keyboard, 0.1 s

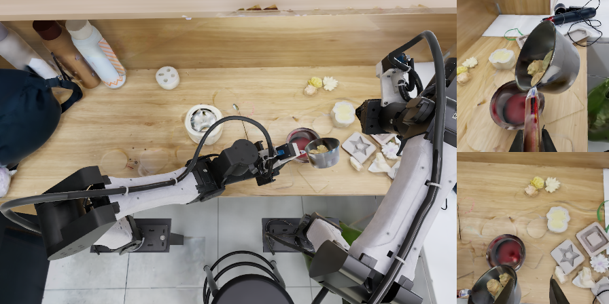R 300 521 280, -4 81 58, 100 0 7, 29. L 141 643 215, 87 38 32, 29 14 -95, 13. Camera 796, -1 94 34, 100 1 0

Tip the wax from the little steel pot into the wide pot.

L> w1 x13
